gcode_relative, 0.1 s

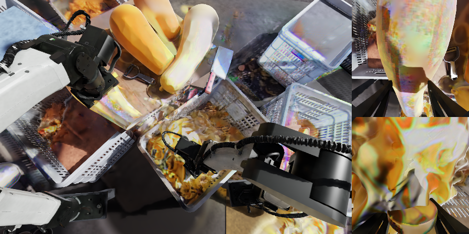R 112 -128 -91, -4 -4 -100, 62 -78 1, 70. L 352 207 128, 25 23 -94, 69 -72 0, 70. Camera 90 -7 611, 31 -6 -95, -7 -100 4

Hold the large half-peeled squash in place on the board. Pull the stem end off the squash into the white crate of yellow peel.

T1 G91 G1 X0.0 Y0.0 Z0.0 A0.0 B0.0 C0.0 S28.9
T2 G91 G1 X0.0 Y0.0 Z0.0 A0.0 B0.0 C0.0 S69.0
